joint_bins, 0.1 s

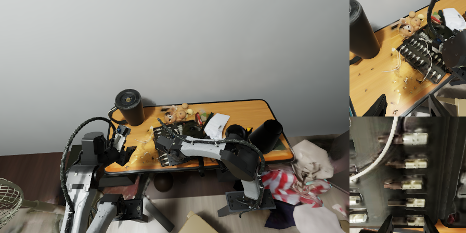R joints 59 114 77 -49 6 48, 207 16 24, 13 0 -99, 20 -98 2, 36. L joints -6 42 51 -54 22 20, 212 215 238, 63 -43 -65, -57 -82 -1, 52. Camera -103 29 923, 54 -1 -84, -7 -100 -3

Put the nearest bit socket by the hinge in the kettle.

126 121 127 122 128 126 0 128 128 128 128 128 128 143
